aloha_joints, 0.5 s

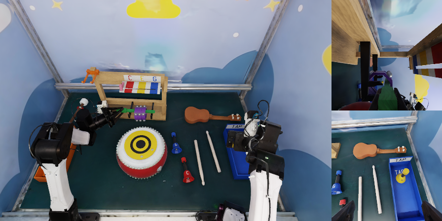R joints -20 51 58 -49 -11 -10, 263 -368 265, 76 -8 -64, -10 -100 0, 95. L joints -1 122 55 67 53 -91, 481 157 153, 57 -82 1, -1 0 100, 18. Camera -130 -60 893, 64 -1 -77, 0 -100 1
[-0.012, 2.121, 0.958, 1.174, 0.933, -1.583, 0.19, -0.351, 0.883, 1.008, -0.849, -0.192, -0.173, 1.00]

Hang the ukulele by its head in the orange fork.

[-0.012, 2.154, 0.956, 1.208, 0.934, -1.585, 0.00, -0.353, 0.882, 1.008, -0.853, -0.192, -0.173, 1.00]
